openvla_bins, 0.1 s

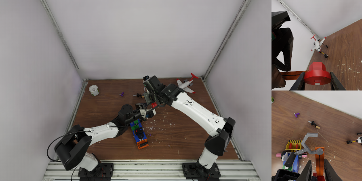R 88 31 764, -13 2 99, 92 -37 12, 25. L 100 97 764, 86 -36 37, 35 93 12, 43. Camera 879, -4 -64 -77

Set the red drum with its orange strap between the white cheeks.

133 127 116 128 128 128 66 128 128 128 128 128 128 93
